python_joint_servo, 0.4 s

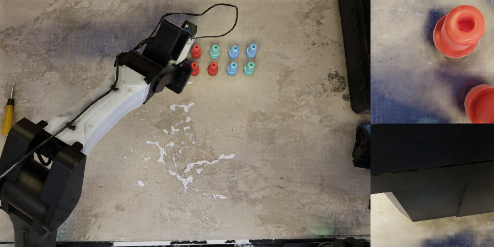R joints -39 82 10 35 -25 -16, 280 -433 28, 82 -13 -56, -16 -99 -1, 44. L joints -33 129 94 -28 0 0, 448 22 18, 37 -24 -90, -54 -84 0, 37. Camera 155 11 752, 21 -1 -98, -2 -100 1
right.servo_j([-0.675, 1.428, 0.183, 0.612, -0.430, -0.275])
right.gripper.move(0.044)
left.servo_j([-0.571, 2.247, 1.642, -0.497, 0.004, -0.008])
left.gripper.move(0.037)

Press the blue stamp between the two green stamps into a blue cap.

right.servo_j([-0.675, 1.434, 0.192, 0.613, -0.430, -0.275])
left.servo_j([-0.571, 2.241, 1.647, -0.505, 0.004, -0.008])
